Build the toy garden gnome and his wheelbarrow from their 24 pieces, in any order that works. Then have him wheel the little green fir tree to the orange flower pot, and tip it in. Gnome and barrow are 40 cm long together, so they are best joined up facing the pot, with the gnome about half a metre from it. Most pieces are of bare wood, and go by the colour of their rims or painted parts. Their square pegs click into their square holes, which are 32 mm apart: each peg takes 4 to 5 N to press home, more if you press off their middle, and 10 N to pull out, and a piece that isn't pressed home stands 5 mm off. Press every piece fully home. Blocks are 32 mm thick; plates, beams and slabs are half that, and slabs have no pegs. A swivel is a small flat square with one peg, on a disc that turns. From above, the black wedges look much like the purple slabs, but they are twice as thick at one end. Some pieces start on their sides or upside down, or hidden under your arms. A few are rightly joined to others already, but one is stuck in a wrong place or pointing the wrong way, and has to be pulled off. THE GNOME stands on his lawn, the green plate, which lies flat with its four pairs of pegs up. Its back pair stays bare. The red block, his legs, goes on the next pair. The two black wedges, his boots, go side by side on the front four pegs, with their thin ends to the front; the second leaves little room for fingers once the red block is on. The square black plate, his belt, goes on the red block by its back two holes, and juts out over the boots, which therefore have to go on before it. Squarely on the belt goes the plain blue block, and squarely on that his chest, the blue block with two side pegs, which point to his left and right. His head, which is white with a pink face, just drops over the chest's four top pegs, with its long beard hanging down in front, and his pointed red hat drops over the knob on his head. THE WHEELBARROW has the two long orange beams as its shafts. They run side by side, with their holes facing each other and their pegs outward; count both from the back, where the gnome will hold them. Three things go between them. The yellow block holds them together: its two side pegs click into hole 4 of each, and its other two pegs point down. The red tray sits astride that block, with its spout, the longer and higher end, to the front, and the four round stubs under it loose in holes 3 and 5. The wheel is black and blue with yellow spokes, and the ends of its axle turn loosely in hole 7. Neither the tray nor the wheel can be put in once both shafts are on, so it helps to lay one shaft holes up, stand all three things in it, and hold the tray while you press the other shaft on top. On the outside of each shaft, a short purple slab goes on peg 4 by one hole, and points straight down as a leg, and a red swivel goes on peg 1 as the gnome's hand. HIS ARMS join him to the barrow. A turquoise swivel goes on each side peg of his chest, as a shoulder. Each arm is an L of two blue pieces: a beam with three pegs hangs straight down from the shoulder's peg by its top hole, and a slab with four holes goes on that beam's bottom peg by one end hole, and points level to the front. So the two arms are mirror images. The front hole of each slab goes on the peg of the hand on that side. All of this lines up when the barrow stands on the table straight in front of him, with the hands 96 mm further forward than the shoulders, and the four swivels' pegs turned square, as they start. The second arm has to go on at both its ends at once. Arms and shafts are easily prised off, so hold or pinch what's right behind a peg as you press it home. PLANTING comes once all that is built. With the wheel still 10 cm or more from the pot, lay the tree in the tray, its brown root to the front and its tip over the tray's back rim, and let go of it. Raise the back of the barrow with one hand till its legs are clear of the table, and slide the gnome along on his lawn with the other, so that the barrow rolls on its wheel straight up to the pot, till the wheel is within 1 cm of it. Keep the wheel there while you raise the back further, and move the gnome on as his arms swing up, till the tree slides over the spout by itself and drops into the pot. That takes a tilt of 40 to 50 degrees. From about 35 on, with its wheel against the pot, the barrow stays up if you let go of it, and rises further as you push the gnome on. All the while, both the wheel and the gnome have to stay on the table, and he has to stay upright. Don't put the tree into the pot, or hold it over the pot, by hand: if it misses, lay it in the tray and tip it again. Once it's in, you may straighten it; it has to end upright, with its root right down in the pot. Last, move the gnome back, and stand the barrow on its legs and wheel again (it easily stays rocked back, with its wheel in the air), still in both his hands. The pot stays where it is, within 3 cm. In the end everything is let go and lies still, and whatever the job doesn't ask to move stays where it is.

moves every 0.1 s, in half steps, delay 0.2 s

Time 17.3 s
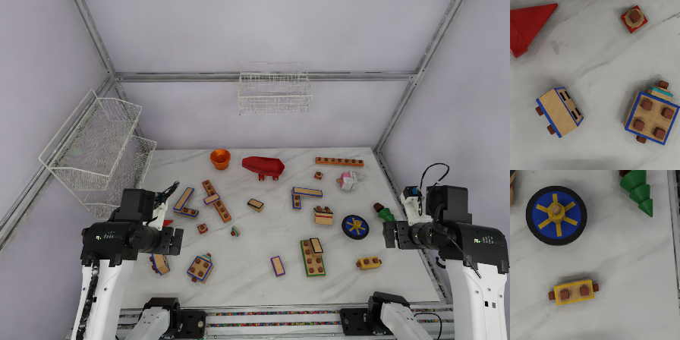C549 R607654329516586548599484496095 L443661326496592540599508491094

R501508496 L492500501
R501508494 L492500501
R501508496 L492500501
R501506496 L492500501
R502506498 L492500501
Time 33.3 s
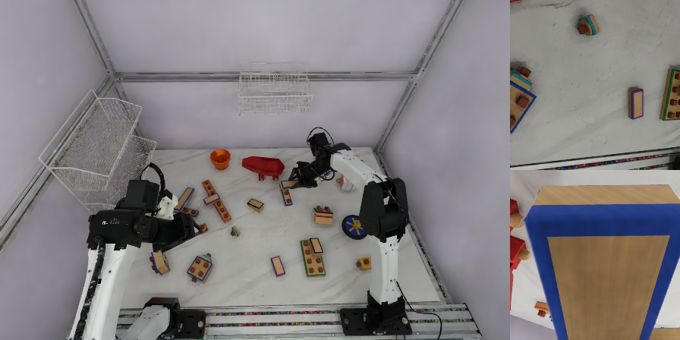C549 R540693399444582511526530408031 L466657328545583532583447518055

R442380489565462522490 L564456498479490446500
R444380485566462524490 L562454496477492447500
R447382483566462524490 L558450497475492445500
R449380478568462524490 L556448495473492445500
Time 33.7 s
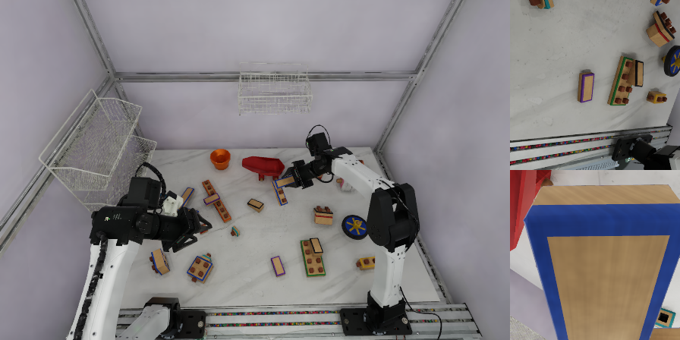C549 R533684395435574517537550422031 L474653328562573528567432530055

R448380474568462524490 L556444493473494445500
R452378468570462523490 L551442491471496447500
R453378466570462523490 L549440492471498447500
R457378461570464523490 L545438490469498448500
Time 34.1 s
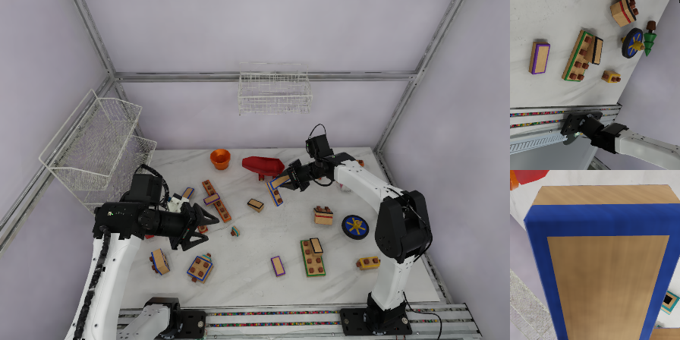C549 R527676389426565520544568441031 L480647328576561522548424543055

R458378459572464525490 L543436486467500448500
R462380453572464525490 L543446488470502455500
R465380450572464525490 L545456492475504461500
R467382446574466527490 L556474495482504470500
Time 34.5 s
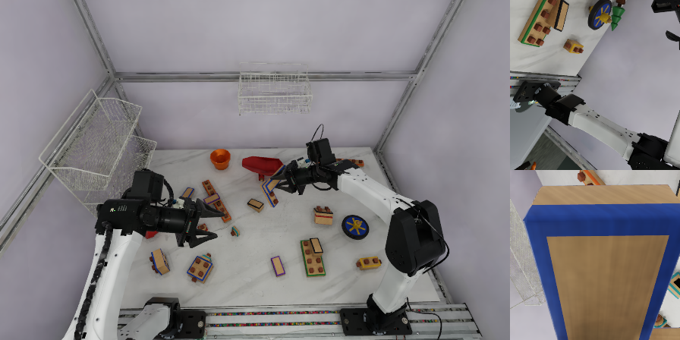C549 R521668382419555520546581464031 L486640328587546517530423556055

R471382443574466527490 L564490498487502477500
R474384439574468527490 L548490500492500483500
R476384439574468529490 L526486511498496488500
R481388434574468529490 L506488517499494492500
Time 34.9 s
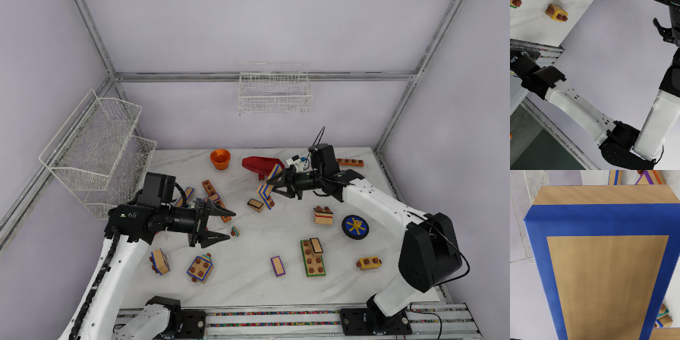C549 R517660373412544518542590490031 L494638326593537510523425562055

R483390432574468529490 L502498512
R487392427576468528490 L501502504
R490394425577470530490 L501504504
R496398420577470530490 L500504502
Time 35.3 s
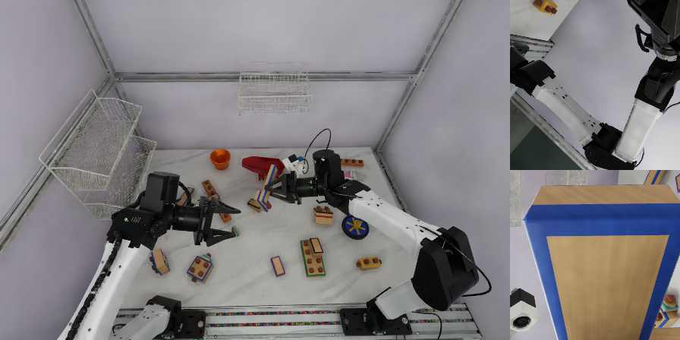C549 R515653363406532514534593516031 L496636327594534511520425563055

R498402420575472531490 L500506502
R500406423573474531490 L500506502
R503412429568476530490 L500506502
R504418439562480526490 L500506502
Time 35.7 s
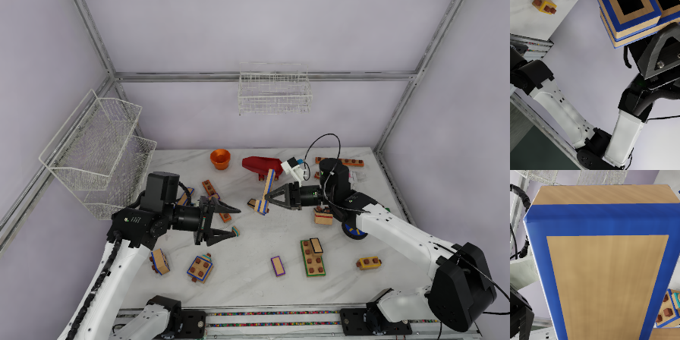C549 R514647351402521507522588541031 L496636327594533511519425563055

R505426459551486524490 L500506502
R505432463545490522490
R506440465541490521490
R508442465541490519490
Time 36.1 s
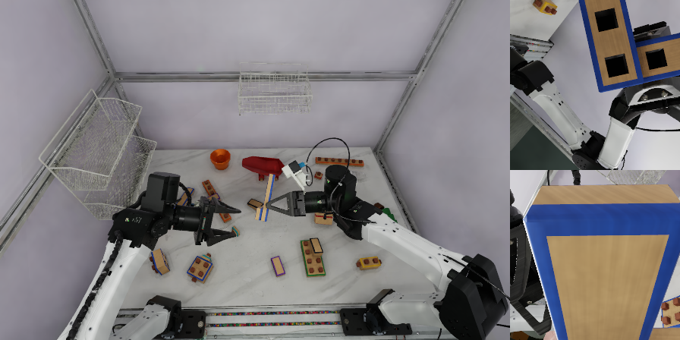C549 R514643344401513501512581557031 L496637327594534511519425564055

R508440467539492519490
R508440469539492519490 L499498496
R506442467537492517490 L499498496
R506444469537492517490 L501498496
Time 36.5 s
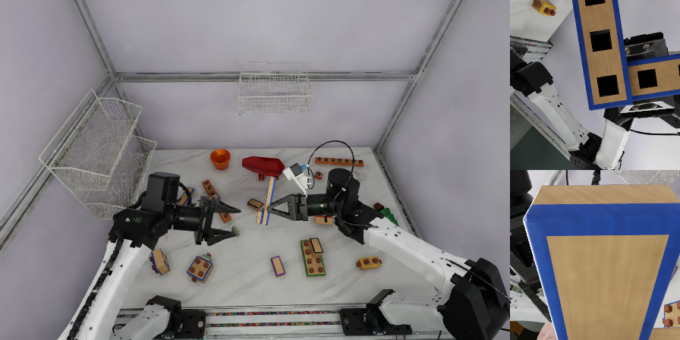C549 R514642340401510498507577563031 L496637328594533512519425564055

R506446471535494518490 L501498496
R507448477530496516490
R506448483528498515490 L501498496
R504450487526498515490
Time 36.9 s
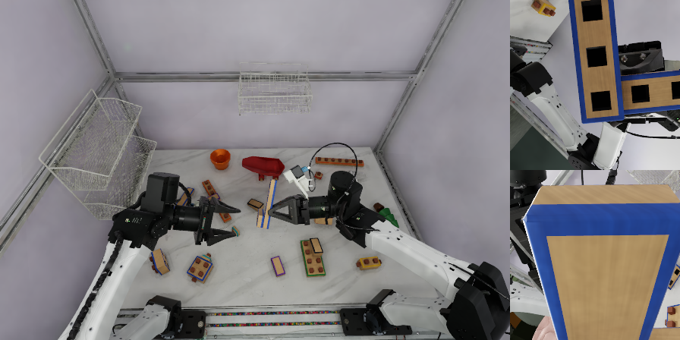C549 R514641338400508496503573568031 L496637328594533512518425564055

R504450487524498513490
R504450487524498513490
R504452487524498513490
R504452487524498513490
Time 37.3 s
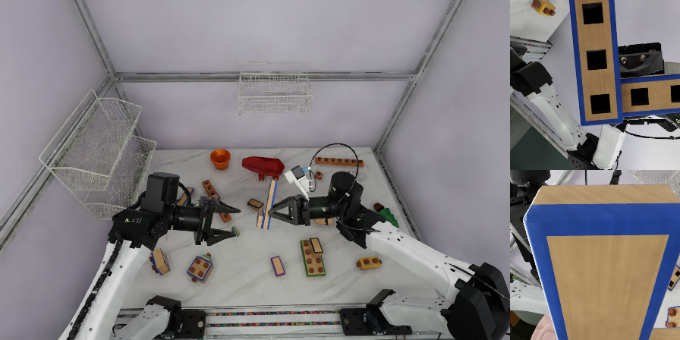C549 R514640337400508496503573569031 L496637328594533512518425564055

R504452487524498513490
R504452487524498513490
R504452487524500513490
R505456489520500512490
R503466494515500508490
R502478500509500505490
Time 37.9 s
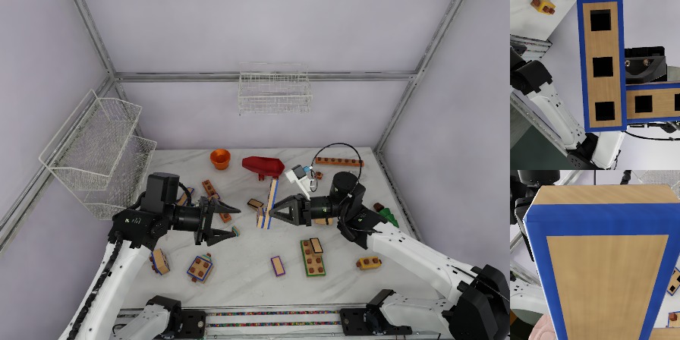C549 R515638336400505495500569572031 L496637328594533511518425564055

R502482500507500505490
R502482500507500505490
R500482502507502505490
R500484502506502503490
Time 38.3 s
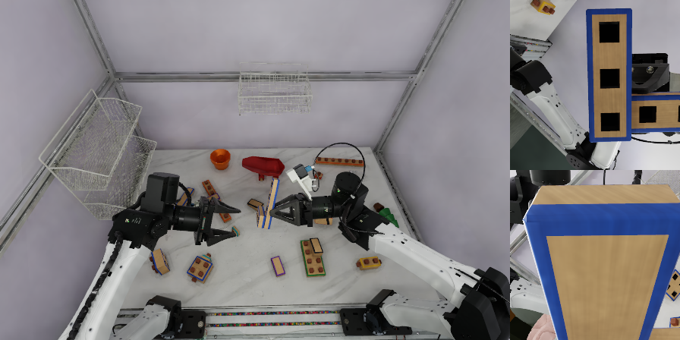C549 R515636335400504495499567574031 L496637328594533511518425564055

R500486502504502503490
R500486502504502503490
R500486502504502503490
R500486502504502503490
R500486502504502503490
R500486502
R500488502
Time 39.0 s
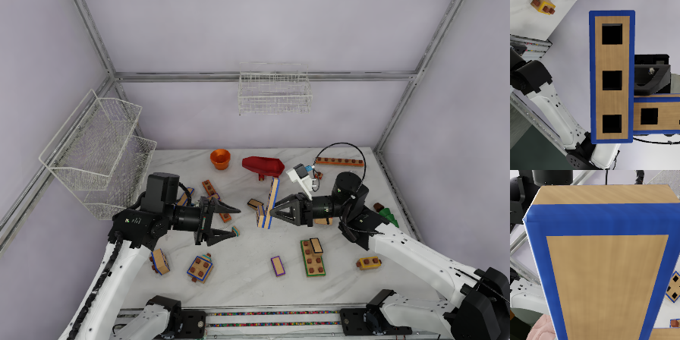C549 R515636335400504495498567575031 L496637328594533511518425564055

R502490502
R502490500
R500490500
R500490500
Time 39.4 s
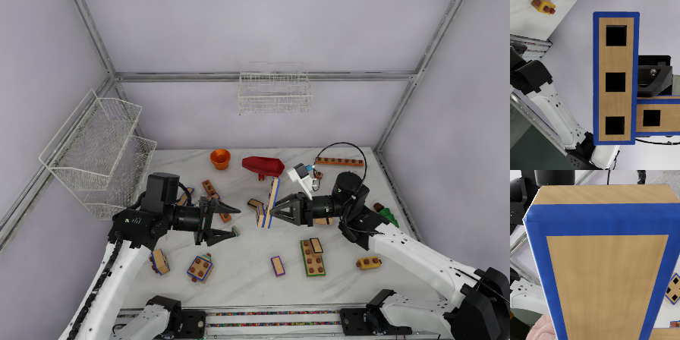C549 R515635335400503495498566575031 L496637327594533511518425564055

R500490500
R500490500
R500490500
R500492500
R500492502
R500492502
R500494502
R500494502
R500494502
R500494502
R500494502
R501494504
R500494502
R500496502
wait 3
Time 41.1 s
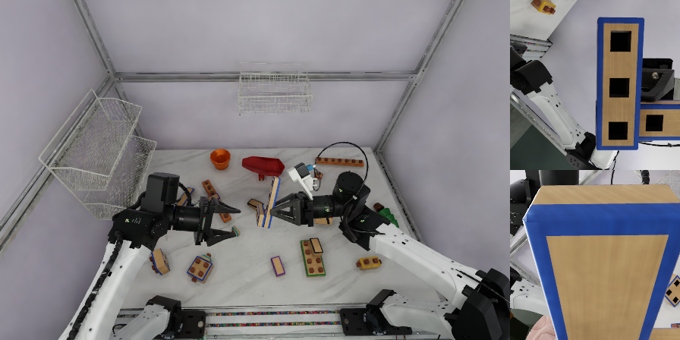C549 R515634335400503495498565576031 L496637327594533511518425564055

L520512495504506503500
L537520491504510503500
L545528492507512505500
L531524506505504505500
L526518517504496503500
L527516523504492501500
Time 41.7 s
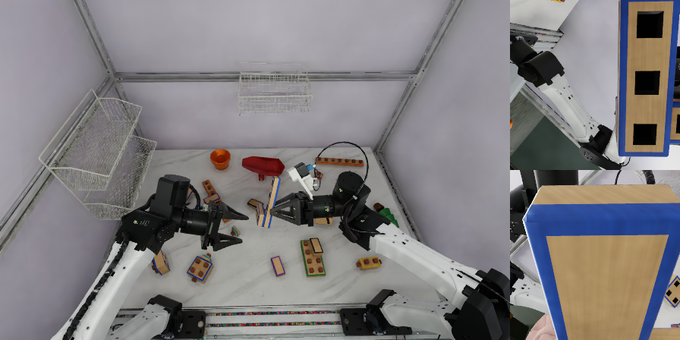C549 R515634335400502495498565576031 L501639324594534504524425561055

L527518521502492502500
L523514521502492502500
L515506522502492502500
L515508520502492502500
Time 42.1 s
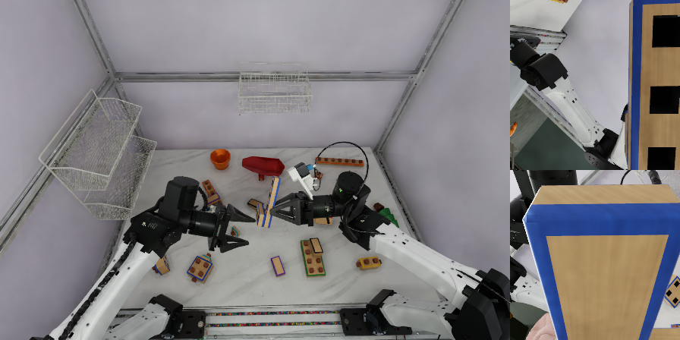C549 R515634335400502495498565576031 L505641324594534503526424560055

L517512520500494502500
L520516518
L524518515
R497502494 L522516513
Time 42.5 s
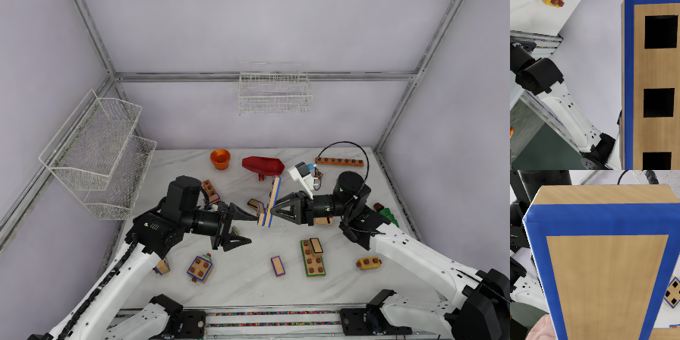C549 R515634336400502496498565576031 L507641325594535506524424560055

R495500493 L519514510
R493500493 L517512506
R493502493 L515512506
R491502491 L515512506
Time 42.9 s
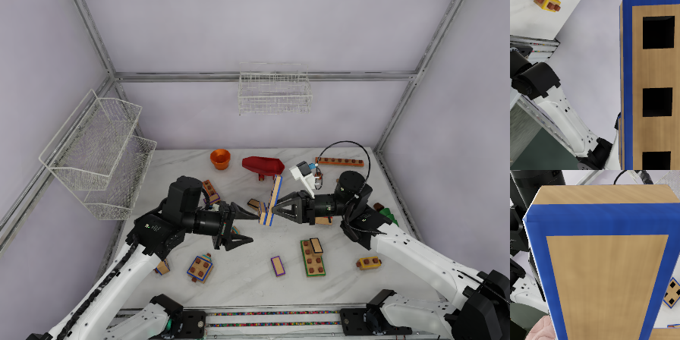C549 R516634336400503497499565576031 L507641326594535508523423560055

R491502491 L515512506
R491502491 L515512506
R491502491 L515512506
R493502491 L515512506
R491502491 L515512506
R491502491 L515512506
R491502491 L515512506
R491502491 L515512506
R491502491 L515512506
R491502491 L515512506
R493502491 L515512506
R491502491 L515512506
R491502491 L515512506
R491502491 L515512506
R491502491 L515512506
R491502491 L515512506
R491502491 L515512506
R491502491 L515512506
R491502491 L515512506
R491502491 L515512506
R491502491 L515512506
R491502491 L515512506
R491502491 L515512506
R491502491 L515512506
R491502491 L515512506
R491502491 L515512506
R491502491 L515512506
R491502491 L515512506
R491502491 L515512506
R491502491 L517510508
R491502491 L520510512500504500500
R491502491 L520510512
R491502491 L520510512
R491500491 L520508512
R491500491 L519508510
R491500489 L519508510
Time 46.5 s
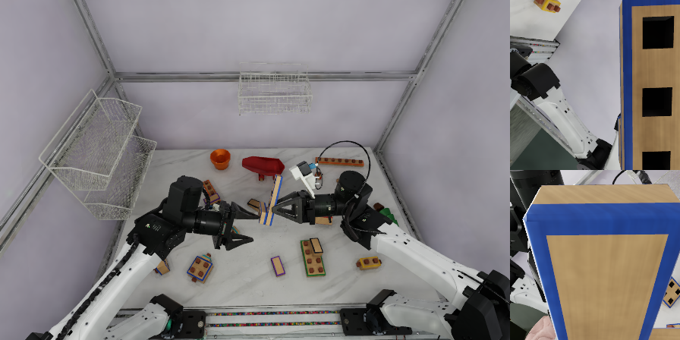C549 R516634337400503497500566575031 L508641326593535508523423560055

R491500489 L519508510
R491500489 L519508510
R491500489 L519508510
R491500489 L509504505
R491500489 L500500500500500500500
R491500489
R491500489
R491500489 L502506504
R491500489 L502506504
R491500489 L489504505
R491500489 L473502510499502504500
R491500491 L465498507
L464494505
R501502504 L469494494
R502504504 L475496491498506500500
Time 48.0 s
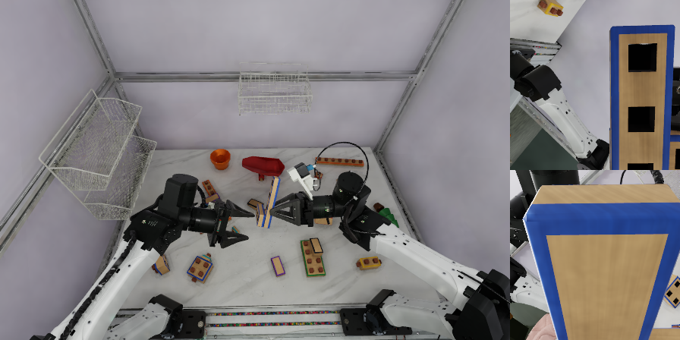C549 R515634335400502495498565576031 L504641327593536508524424561055

R502504504 L479496493498506500500
R502504504 L483496494498506500500
R502504504 L483494496
R502504504 L485494496
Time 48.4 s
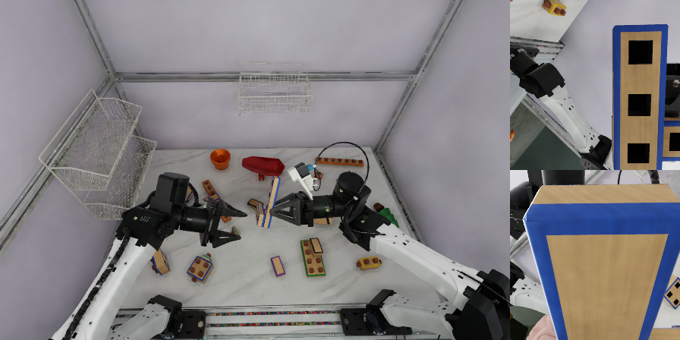C549 R515634335400502495498565576031 L499640327593536507525424560055

R502504504 L492494497500504498500
R501504504 L498494496
R501504504 L500494498
R500504502 L500494502
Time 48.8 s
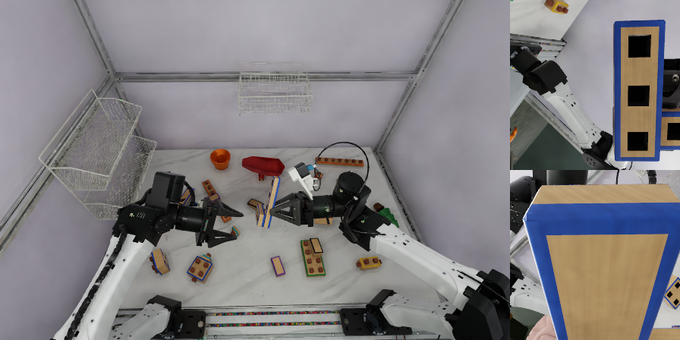C549 R515634335400502495498565576031 L497639326593536506526424560055

R500504502 L501494504
R500504502 L501496504
R500504502 L501496504
R500504502 L501496504
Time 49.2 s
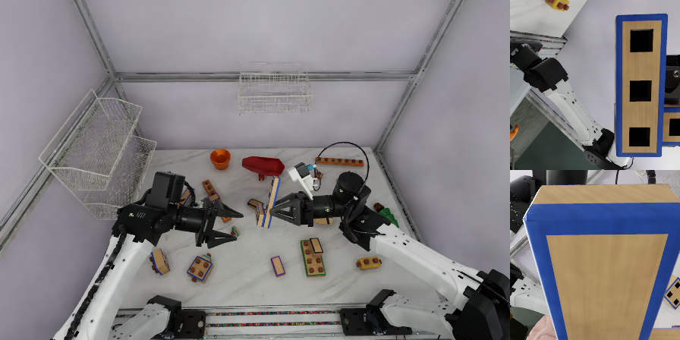C549 R515634335400502495498565576031 L497639326593536505526424560055

R498504502 L501496504
R498504502 L501496504
R498504502 L501496504
R500504500 L501498504
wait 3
L518506498499502496500
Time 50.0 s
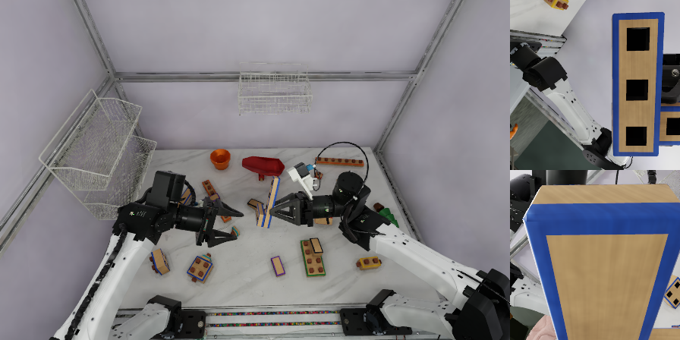C549 R515634335400502495498565576031 L498638326593536505526424560055

L536510495499506496500
L540514495499506496500
L538514501
L532514512
L528514515504494499500
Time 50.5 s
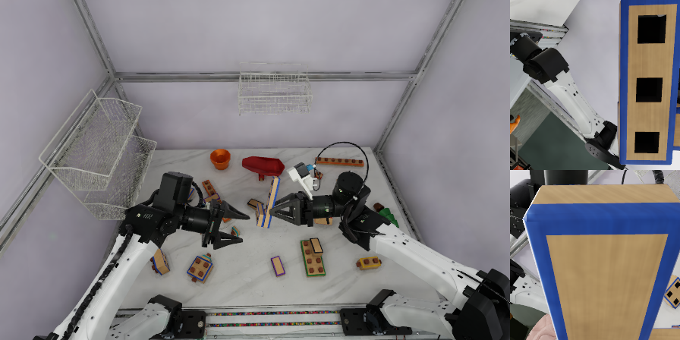C549 R515634335400502495498565576031 L502639324594534500527424560055

L524512515504492501500
L516510514504492501500
L514508512502492502500
L515510510502494500500
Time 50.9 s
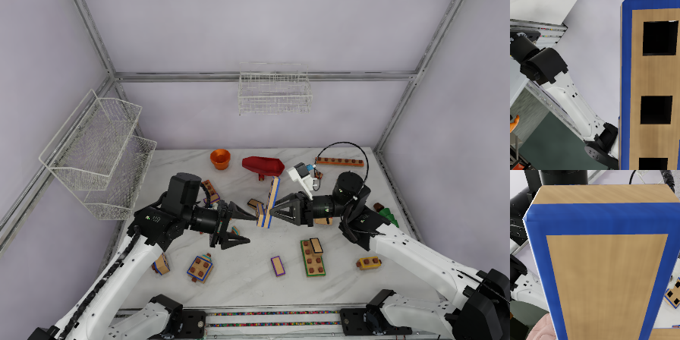C549 R515634335400502495498565576031 L506641325594533500527424560055

L519512508
R498502498 L523514505
R496502497 L521514505
R494502497 L519512506
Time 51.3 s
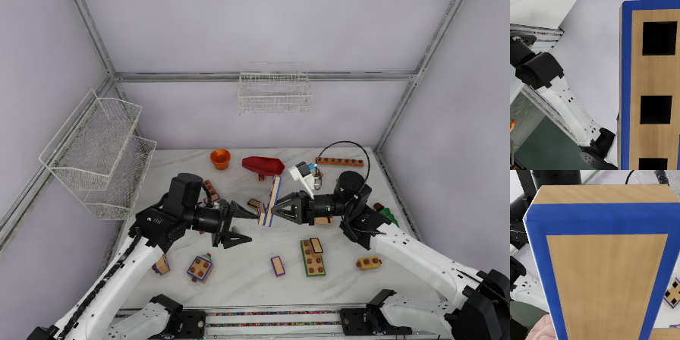C549 R516634336400502496498565576031 L507641326594533502525424560055

R493500495 L517512504
R491500493 L516512502
R491500493 L516512502
R491500493 L516512502
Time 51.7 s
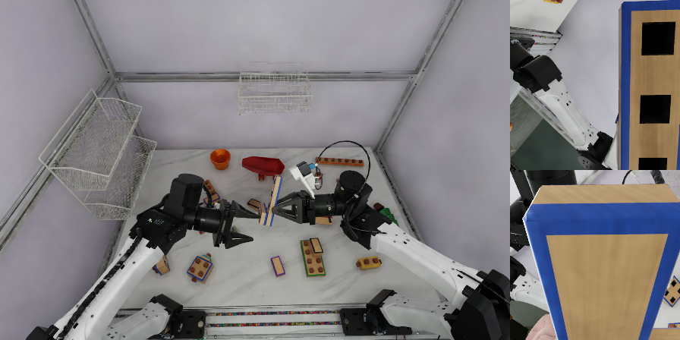C549 R516634336400503496499566575031 L508641326594533503525424561055

R491500493 L514512502
R491500493 L514512502
R491500493 L514512502
R491500493 L516512502
R491500493 L516512502
R491500493 L514512502
R491500493 L514510502
R491500493 L514512502
R491500493 L516510502
R491500493 L514510502
R491500493 L514510502
R491500493 L514510502
R491500493 L514510502
R491500493 L514510502
R491500493 L514510500
R491500493 L514510502
R491500493 L516510502
R491500493 L516512502
R491500493 L514510502
R491500493 L514510502
R491500493 L514510502
R491500493 L514510502
R491500493 L514510502
R491500493 L514510502
R491500493 L514510500
R491500493 L514510502
R491500493 L514510502
R491500493 L514512502
R491500493 L519512504
R491500493 L523514505
R491500493 L523512505
R491500491 L520510501
R489500491 L518508500
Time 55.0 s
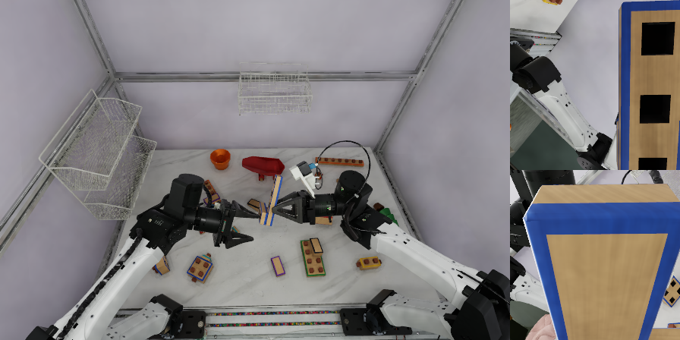C549 R516634337400503496499566575031 L508641327594534504524424561055

R489498489 L518508500
R489500489 L518510500
R489500491 L518510500
R489500489 L518508500
R489500489 L518508500
R489500489 L510504499502502500500
R489500489 L500500500500500500500
R489498489
R489500491
R491498491 L504504503
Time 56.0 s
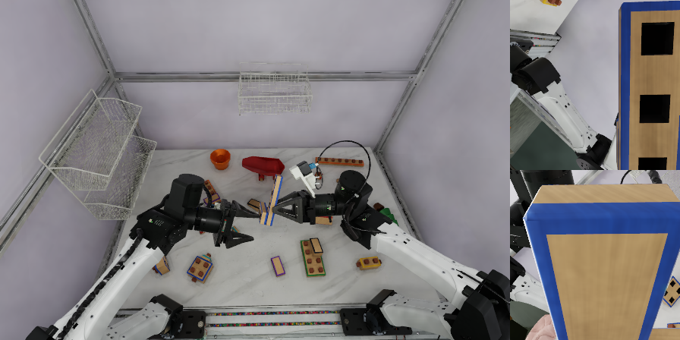C549 R516634337400503496499566575031 L508641327594534504524425561055

R491498491 L504504503
R491498491 L490502503
R491498491 L474500505502502502500
R493498491 L466498500
